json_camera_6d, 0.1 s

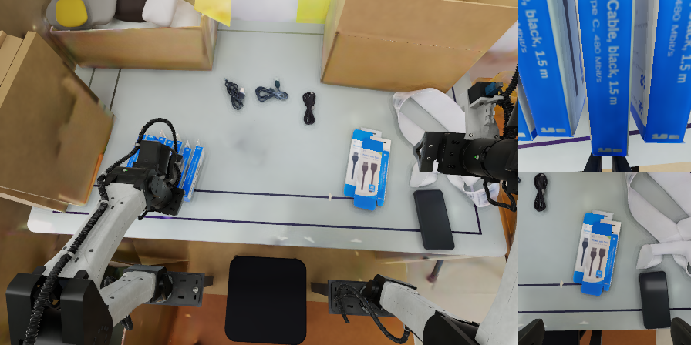R 345 -39 546, 3 -15 99, 100 7 -2, 94. L -238 80 774, -4 25 97, 96 27 -3, 9. Camera 817, 0 -33 -94
{"right": {"position": [0.345, -0.039, 0.546], "rotation": [0.065, -0.987, -0.149, 0.998, 0.069, -0.017], "gripper": 0.094}, "left": {"position": [-0.238, 0.080, 0.774], "rotation": [0.270, -0.930, 0.251, 0.962, 0.272, -0.026], "gripper": 0.009}}

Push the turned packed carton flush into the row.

{"right": {"position": [0.345, -0.039, 0.546], "rotation": [0.066, -0.987, -0.149, 0.997, 0.069, -0.016], "gripper": 0.094}, "left": {"position": [-0.236, 0.066, 0.778], "rotation": [0.259, -0.939, 0.227, 0.965, 0.261, -0.018], "gripper": 0.009}}
